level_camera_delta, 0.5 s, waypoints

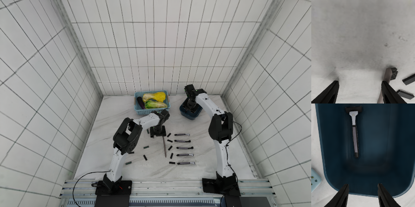R 252 793 618, 5 96 27, 80 12 -59, 46. L 11 875 436, 3 100 -1, 100 -3 9, 62. Camera 892, -1 76 65, 100 1 0

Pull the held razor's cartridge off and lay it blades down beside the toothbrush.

R496490533514492497501 L503501500500499503501
